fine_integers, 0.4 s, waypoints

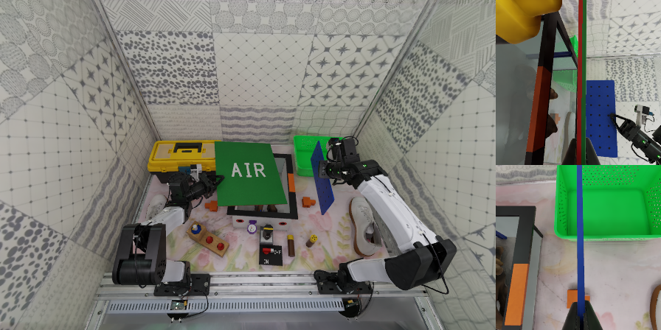R 360 -248 260, 65 -3 -76, -5 -100 -1, 5. L 357 173 197, 61 -78 -14, 0 -18 98, 5. Camera -132 80 886, 63 -2 -77, -1 -100 2
36048,-24782,26043,29389,-853,10801,499,35736,17327,19668,16820,4783,5669,519

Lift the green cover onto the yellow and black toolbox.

36042,-24754,26037,29406,-844,10800,0,37186,20870,23322,14790,7980,8297,0
